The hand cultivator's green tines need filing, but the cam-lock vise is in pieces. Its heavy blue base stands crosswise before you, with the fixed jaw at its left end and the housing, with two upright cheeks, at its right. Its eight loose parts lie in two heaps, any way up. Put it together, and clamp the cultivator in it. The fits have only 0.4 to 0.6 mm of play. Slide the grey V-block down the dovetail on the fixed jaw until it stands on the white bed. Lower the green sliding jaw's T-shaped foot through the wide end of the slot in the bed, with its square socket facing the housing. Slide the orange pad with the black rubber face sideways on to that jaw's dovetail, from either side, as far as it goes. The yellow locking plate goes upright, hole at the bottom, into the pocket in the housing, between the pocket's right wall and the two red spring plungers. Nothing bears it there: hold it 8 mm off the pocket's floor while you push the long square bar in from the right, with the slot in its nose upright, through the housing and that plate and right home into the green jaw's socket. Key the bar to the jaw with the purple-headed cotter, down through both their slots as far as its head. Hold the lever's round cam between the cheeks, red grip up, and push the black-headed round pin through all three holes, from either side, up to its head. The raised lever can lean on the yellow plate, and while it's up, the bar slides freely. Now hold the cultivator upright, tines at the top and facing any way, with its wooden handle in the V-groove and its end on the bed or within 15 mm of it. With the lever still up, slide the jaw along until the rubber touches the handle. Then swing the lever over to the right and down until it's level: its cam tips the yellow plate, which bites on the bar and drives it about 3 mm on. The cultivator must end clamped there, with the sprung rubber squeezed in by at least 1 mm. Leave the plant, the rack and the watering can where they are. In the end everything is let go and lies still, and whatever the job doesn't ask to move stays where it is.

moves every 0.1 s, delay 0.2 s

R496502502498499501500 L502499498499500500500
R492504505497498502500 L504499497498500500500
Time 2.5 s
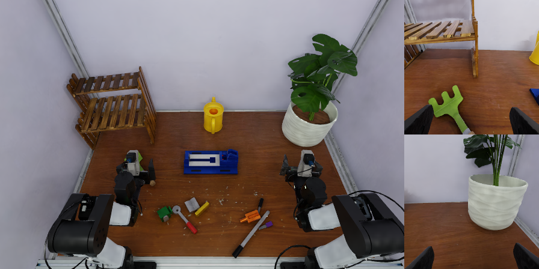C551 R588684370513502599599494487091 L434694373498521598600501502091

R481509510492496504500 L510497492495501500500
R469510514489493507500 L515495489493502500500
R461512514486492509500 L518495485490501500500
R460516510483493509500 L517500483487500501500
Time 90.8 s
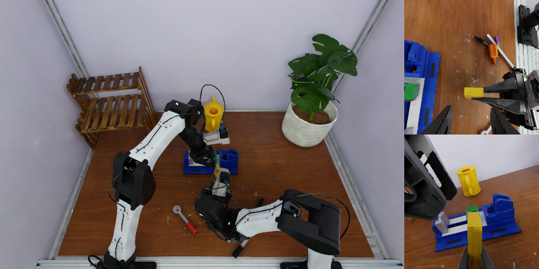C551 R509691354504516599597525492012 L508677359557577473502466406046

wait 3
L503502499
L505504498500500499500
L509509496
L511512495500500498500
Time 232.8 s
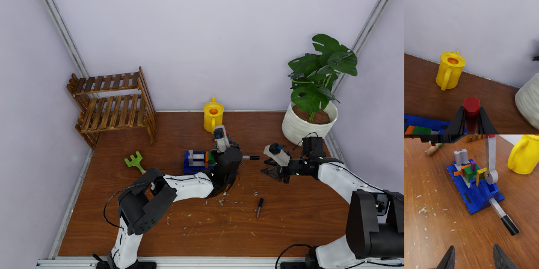C551 R554691363424554536543500590044 L520673386507513599594465498015

L498506501
L498506501
L498506501
L498506500
L498506500
L498506500
L498506500
L498505500
L498505500
L498505500
L498505500
L498505500
L498505500
L498505500
L498505500
L498504500
L498504500
L498504500
L498504500
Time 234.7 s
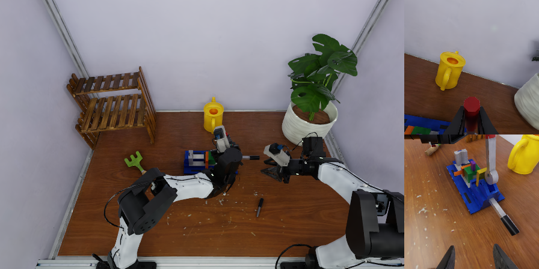C551 R554691363424554536543500590044 L520674386507512599593464498015

L499504500
L499504500
L499504500
L499503501
L499503501
L499503500
L499503500
L499503501
L499503500
L499502500
L499502500
L499502500
L499502500
L499502500
L499500500
L500498500
L502492500
L504487499
L509476498501501499490
L516461494504501496490
L516460494504501496490
L515460493505501495490
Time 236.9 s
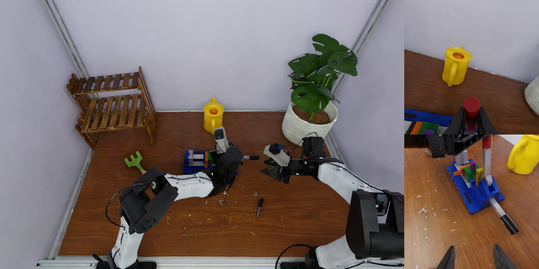C551 R554691363424554536543500590044 L519678387504518598596472501015

L513460494506501493490
L511460495507500492490
L510460495507500491490
L510461495508500491490
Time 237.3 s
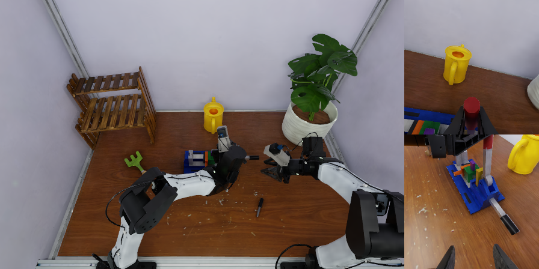C551 R554691363424554536543500590044 L520678387504521598597476502015

L510461495508500491490
L509461495508500491490
L509461495508500491490
L508462496508500490490
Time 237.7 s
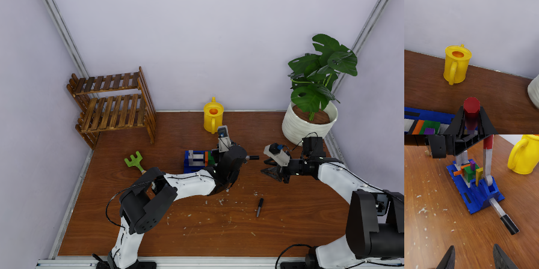C551 R554691363424554536543500590044 L520678387504522598597477502015

L507464497507501490490
L506468498507501489490
L506469499506501489490
L505470499506501489490
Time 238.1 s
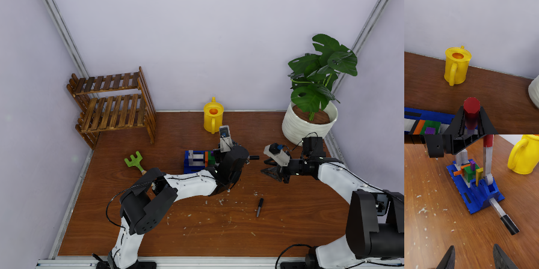C551 R554691363424554536543500590044 L521676386502521598598479502015

L505470499506501489490
L505471499506501490490
L505472499506501490490
L505473499506501490490
L505474500505501490490
L505478500505501491490
L499513504498501502490
